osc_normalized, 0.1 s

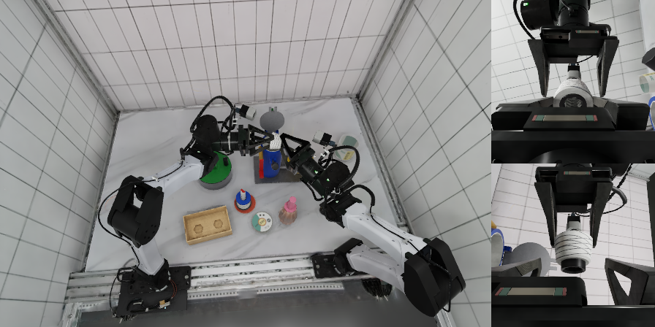R 308 -117 300, 79 59 16, -25 7 97, 82. L 319 -77 300, -10 -99 5, 24 -7 -97, 50. Camera -121 13 933, 50 -2 -86, -7 -100 -2

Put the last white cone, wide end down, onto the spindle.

[0.000, 0.000, 0.000, 0.000, 0.000, 0.000, -0.65, 0.000, 0.000, 0.000, 0.000, 0.000, 0.000, 0.09]
